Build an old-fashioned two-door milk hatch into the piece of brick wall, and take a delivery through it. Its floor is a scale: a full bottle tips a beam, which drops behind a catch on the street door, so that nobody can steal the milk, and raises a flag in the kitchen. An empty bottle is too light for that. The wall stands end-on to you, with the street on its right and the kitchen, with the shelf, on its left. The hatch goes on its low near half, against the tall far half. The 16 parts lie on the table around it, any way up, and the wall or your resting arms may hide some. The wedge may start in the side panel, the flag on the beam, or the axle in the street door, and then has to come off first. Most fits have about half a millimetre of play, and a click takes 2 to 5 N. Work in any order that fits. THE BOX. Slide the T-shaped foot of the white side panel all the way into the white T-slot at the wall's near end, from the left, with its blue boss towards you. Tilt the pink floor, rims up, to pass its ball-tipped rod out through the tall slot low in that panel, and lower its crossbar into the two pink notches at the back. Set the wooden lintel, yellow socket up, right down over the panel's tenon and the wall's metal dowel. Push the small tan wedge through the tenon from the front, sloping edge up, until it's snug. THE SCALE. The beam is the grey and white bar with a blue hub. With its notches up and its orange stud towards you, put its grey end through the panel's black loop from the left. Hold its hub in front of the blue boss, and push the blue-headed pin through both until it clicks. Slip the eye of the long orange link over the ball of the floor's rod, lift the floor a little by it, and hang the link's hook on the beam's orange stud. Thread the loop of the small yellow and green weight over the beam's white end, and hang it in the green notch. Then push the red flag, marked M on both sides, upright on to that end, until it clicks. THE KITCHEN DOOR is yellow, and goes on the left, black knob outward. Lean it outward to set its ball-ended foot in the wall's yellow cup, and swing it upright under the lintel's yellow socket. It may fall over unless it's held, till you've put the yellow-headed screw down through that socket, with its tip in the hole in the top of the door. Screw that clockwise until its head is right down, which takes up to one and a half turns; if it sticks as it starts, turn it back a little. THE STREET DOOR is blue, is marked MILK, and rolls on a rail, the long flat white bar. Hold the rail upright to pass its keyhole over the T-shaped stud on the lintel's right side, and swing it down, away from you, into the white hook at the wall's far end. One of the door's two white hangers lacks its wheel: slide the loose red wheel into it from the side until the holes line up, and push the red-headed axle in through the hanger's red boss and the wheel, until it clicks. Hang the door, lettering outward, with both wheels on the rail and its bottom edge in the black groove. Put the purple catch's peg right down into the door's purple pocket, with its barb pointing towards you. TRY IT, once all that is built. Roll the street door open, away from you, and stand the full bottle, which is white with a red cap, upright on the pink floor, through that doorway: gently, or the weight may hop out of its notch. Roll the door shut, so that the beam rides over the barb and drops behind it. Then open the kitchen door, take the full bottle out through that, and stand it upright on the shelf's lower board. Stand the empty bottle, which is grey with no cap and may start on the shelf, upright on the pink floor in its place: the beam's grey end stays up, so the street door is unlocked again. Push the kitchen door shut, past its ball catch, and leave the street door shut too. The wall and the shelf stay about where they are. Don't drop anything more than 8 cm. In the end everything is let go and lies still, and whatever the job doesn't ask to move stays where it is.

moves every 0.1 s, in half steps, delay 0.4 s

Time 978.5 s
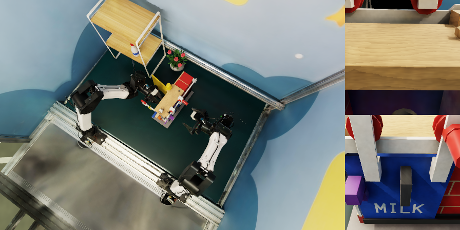C578 R521710292423533556559500581091 L489717312579506439439497421020

L520498502504496495490
L522500500504496495490
L518498503504496495490
L515496505504494495490
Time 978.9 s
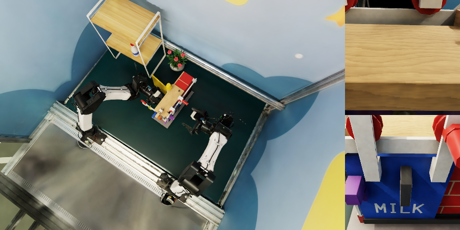C578 R521710292423533556559500581091 L492717310579506439439496421020

L513496509505494497490
L511496510505494497490
L511496510505494497490
L510496508505494497490
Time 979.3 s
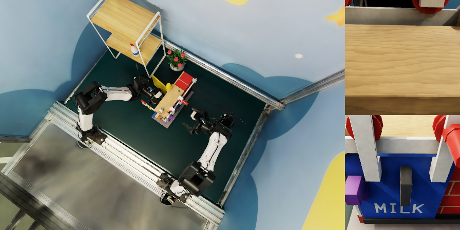C578 R521710292423533556559500581091 L493718308578506438438496421020

L507498507505496497490
L505498504
L502500503
hold
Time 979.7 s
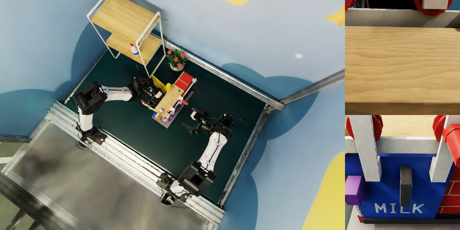C578 R521710292423533556559500581091 L494717309579506439439497421020

hold
hold
hold
hold
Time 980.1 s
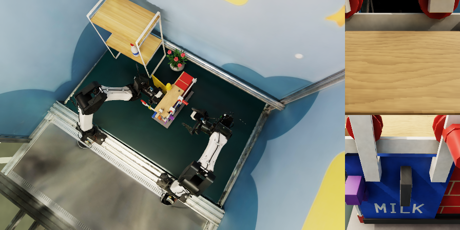C578 R521710292423533556559500581091 L495717310580506440440499420020

L500504500
L500504500
L500506500
L500504500
L500504500
hold
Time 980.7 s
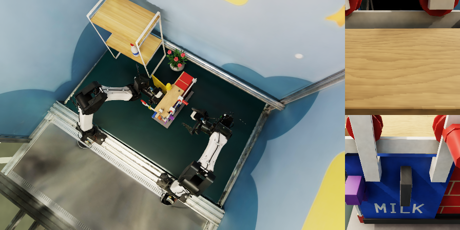C578 R521710292423533556559500581091 L495717310580506440440499420020

hold
L500504500
hold
hold
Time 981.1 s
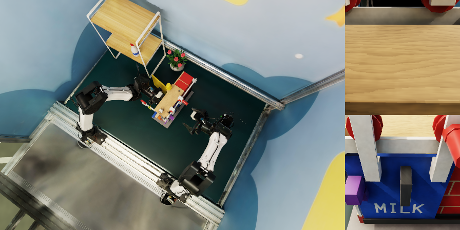C578 R521710292423533556559500581091 L495718310580506440440499420020

hold
hold
hold
hold
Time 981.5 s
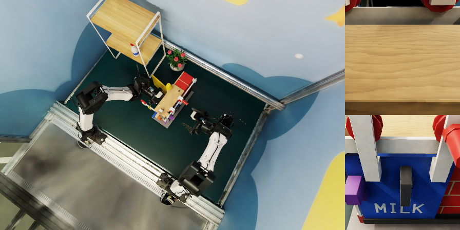C578 R521710292423533556559500581091 L495718310580506440440499420020

L499502498498500501506
hold
hold
hold
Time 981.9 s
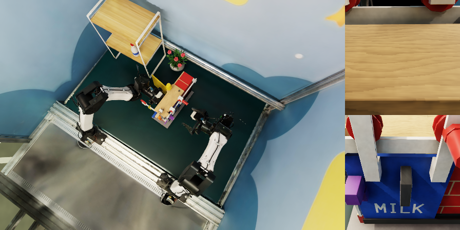C578 R521710292423533556559500581091 L495718310580506440440500420020

hold
L497502499498500501514
L497502499498500501511
L497502499498500501507
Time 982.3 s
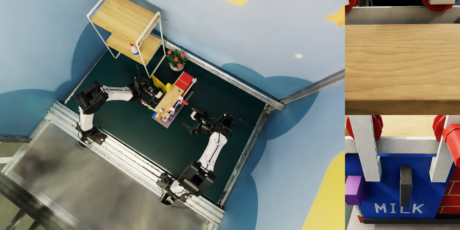C578 R521710292423533556559500581091 L495718310580506440440500420020

hold
hold
hold
hold
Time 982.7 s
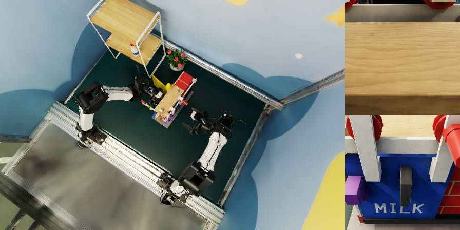C578 R521710292423533556559500581091 L495718310580506440440499420032

hold
hold
hold
hold
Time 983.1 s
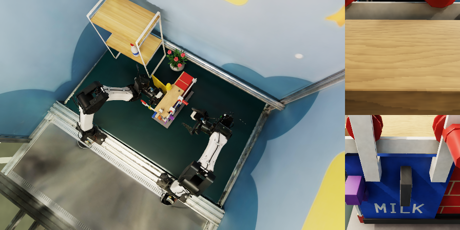C578 R521710292423533556559500581091 L495719310580506440440499420032

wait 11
L488498508
L476500515
L469498518
L465494523502502499500
L459488528
L457482530504500495500
L458482527504500495500
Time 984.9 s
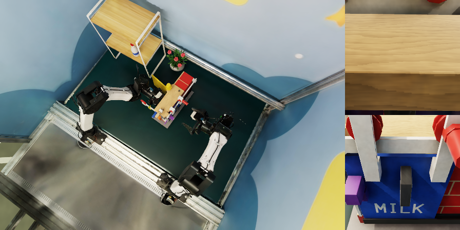C578 R521710292423533556559500581091 L494720310580506440440498420032

L469482518504500495500
L475482513505500497500
L479484511505500497500
L478484514
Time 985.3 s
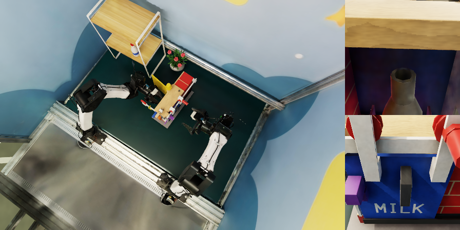C578 R521710292423533556559500581091 L487721315580506441441496419032

L478484514505498497500
L480486513
L481486512503498498500
L483484511
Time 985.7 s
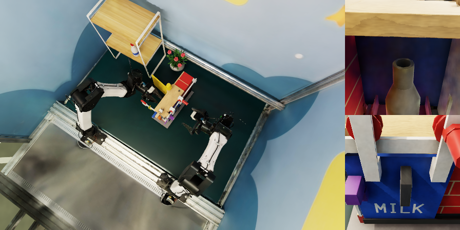C578 R521710292423533556559500581091 L484721318581506441441497419032

L486484509
L490484504
L494484502
L496484500
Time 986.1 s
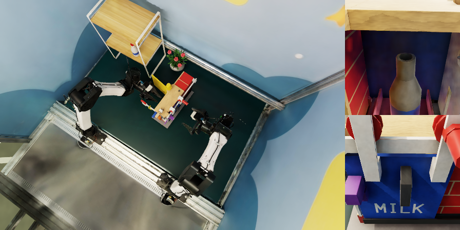C578 R521710292423533556559500581091 L481720320582506443443497418032

L496484500
L496484500
L496486500
L497492502
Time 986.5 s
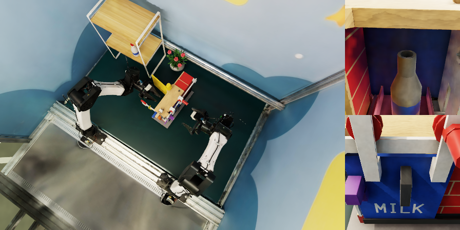C578 R521710292423533556559500581091 L480721321582506443443497418032

hold
hold
hold
hold
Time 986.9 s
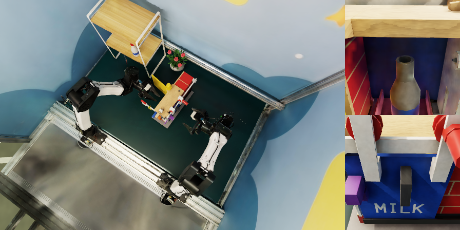C578 R521710292423533556559500581091 L480718321582506443443499418032

L494504506500490507500
L490508511501482516500
L478500521503470527490
L472490530508462531490
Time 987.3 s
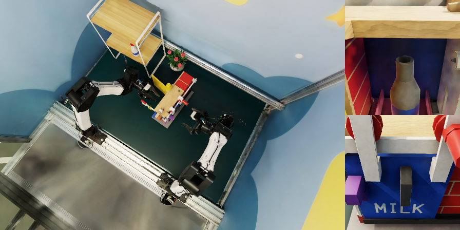C578 R521710292423533556559500581091 L480718321582506443443499418032

L469488534509456537488
L472494534508454542493
L482502531504456547492
L489508531501458549495
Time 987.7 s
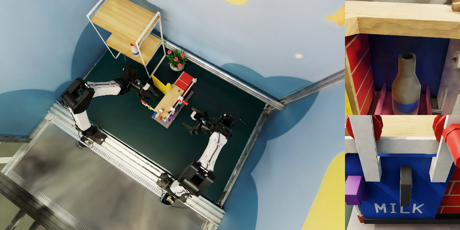C578 R521710292423533556559500581091 L477717322585512449449496414025

L496502535502458548495
L502492537504458547500
L505486530504460547500
L505484530504460547500
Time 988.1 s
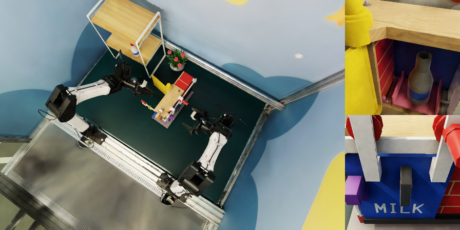C578 R521710292423533556559500581091 L473711326590528468468495405013

L504486533501458547500
L503488534499458548500
L506492539499456548500
L509500544497456547500
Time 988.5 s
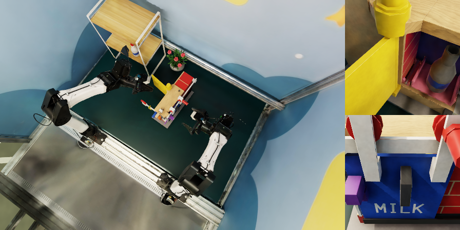C578 R521710292423533556559500581091 L473708331587548485487493401010

L518524558491456549490
L522542569487456551490
L530544573487460544500
L530538566492466536500
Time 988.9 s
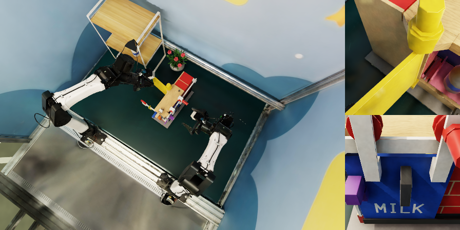C578 R521710292423533556559500581091 L475700336578562502505497400010

L521534548494474528500
L523536535496480519500
L523540525496486512500
L527542523498488508500
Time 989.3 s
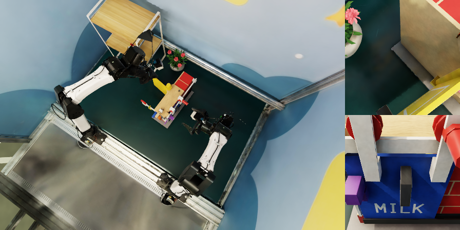C578 R521710292423533556559500581091 L480700347565575513523497403000

L527540521499492506500
L524536516500494504500
L520534509499494503500
L519534507
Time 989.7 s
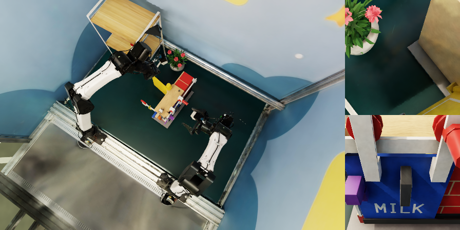C578 R521710292423533556559500581091 L482701353558579517530499405000

L519540504
L517544504
L517540504499496503500
L518526503
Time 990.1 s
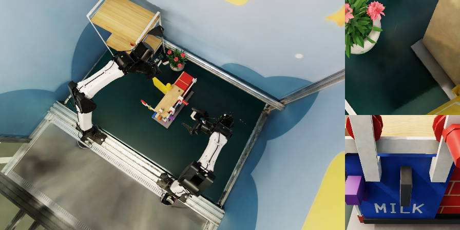C578 R521710292423533556559500581091 L483704354557580518532499405000

L519516504
L519518504
L517518504
L517518504
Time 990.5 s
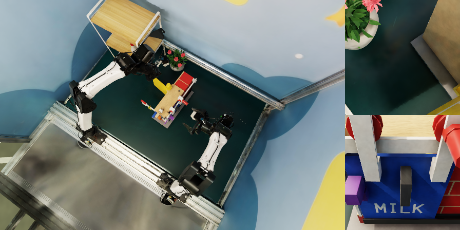C578 R521710292423533556559500581091 L483708354556581517532498405000

L514518503
L509520504
L505520504
L502512503
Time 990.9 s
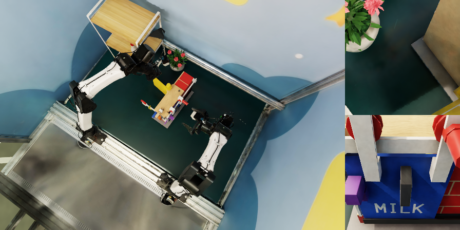C578 R521710292423533556559500581091 L484707354556581517532498405000

hold
hold
hold
hold
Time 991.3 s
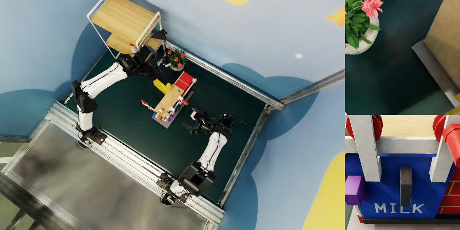C578 R521710292423533556559500581091 L486710355555581519533499406000

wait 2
L491496494502504499500
L485494488503508498500
L471494476502518496500
L461476468504528495500
L454450461507534489500
L453436459509536485500
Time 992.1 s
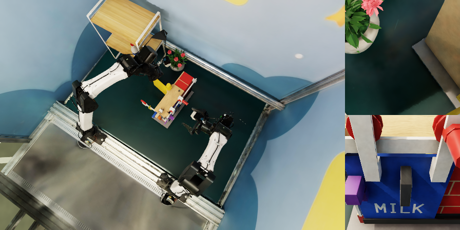C578 R521710292423533556559500581091 L485712355555582518534498406000

L451444453510536486500
L457454447509536487500
L465464437507536489500
L469466432505536490500
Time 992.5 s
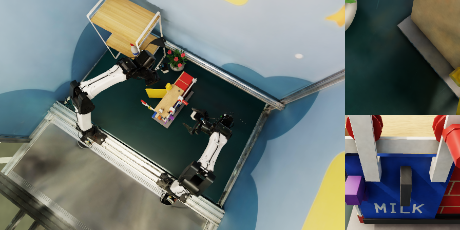C578 R521710292423533556559500581091 L480717349554584510523496403000

L476466428505538490500
L480464427505538490500
L486466419504542491500
L489470412502546492500
